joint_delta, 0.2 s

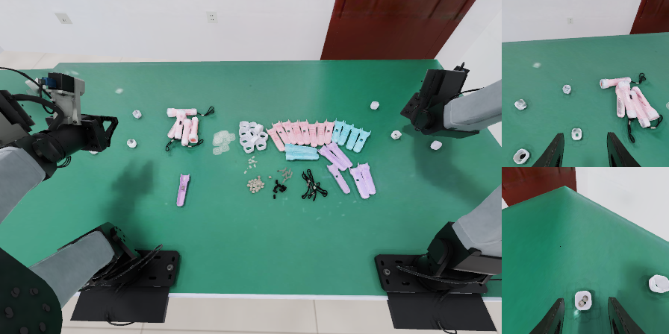R joints -8 108 44 30 30 18, 432 -450 51, 65 -58 -48, -67 -75 0, 43. L joints 36 57 26 -4 38 23, 292 395 145, 88 -12 -45, -13 -99 1, 42. Camera -68 43 522, 53 3 -85, 2 -100 -2

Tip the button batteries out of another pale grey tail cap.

R502502498502503498501 L503501503497498504501
